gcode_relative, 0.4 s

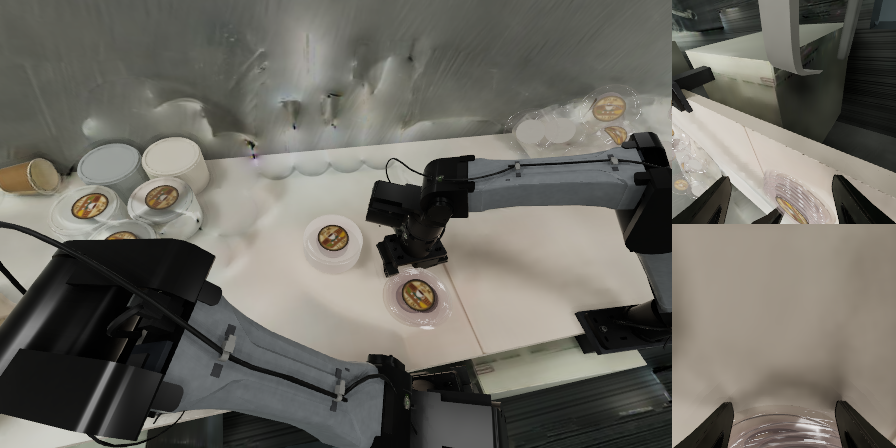R 168 0 13, -5 -1 -100, 13 -99 0, 74. L -60 17 60, 22 -58 -78, 7 81 -58, 74. Camera -101 220 594, 55 -13 -82, -14 -99 7

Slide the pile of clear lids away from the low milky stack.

T1 G91 G1 X-31.6 Y-9.1 Z0.8 A0.1 B-0.5 C6.7 S73.7
T2 G91 G1 X-30.2 Y-7.6 Z-11.4 A-24.2 B-2.3 C14.1 S73.9
